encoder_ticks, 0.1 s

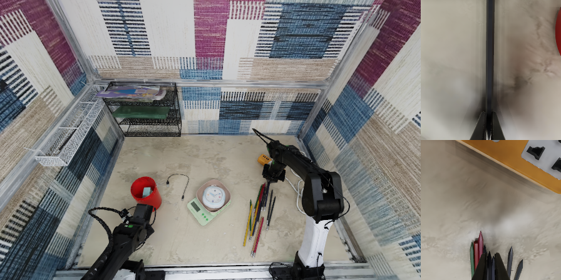R joints 5 118 92 -62 1 27, 395 -278 46, 1 -1 -100, -39 -92 0, 9. L joints -8 54 20 -42 -17 -50, 163 332 15, 25 26 -93, 70 -72 -1, 5. Camera -70 57 872, 67 -4 -74, -3 -100 2
2100,3391,3090,1340,2057,2357,9,1955,2668,2281,1566,1851,1477,5

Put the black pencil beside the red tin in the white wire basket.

2100,3391,3090,1340,2057,2357,0,1965,2640,2430,1369,1856,1508,0
